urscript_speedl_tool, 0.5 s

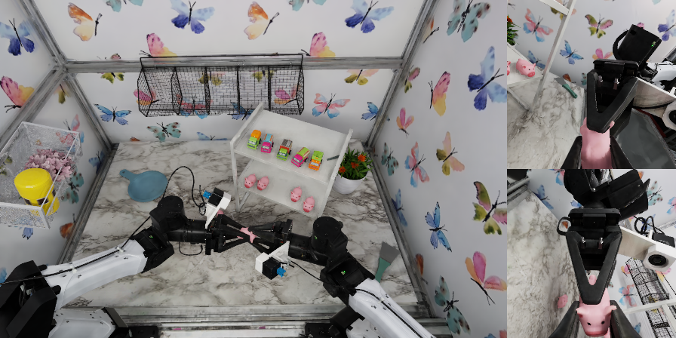R -2 629 306, -94 12 31, 6 -86 51, 26. L -24 631 309, 100 8 -4, 0 -51 -86, 20. Camera 893, 0 77 63, 100 0 0

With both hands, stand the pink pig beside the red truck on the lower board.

speedl(in_tool([0.002, 0.004, -0.003, 0.11, -0.12, 0.68]), a=5) # right
rq_move(191) # right
speedl(in_tool([0.001, -0.002, 0.001, -0.13, -0.12, -0.70]), a=5) # left
rq_move(209) # left
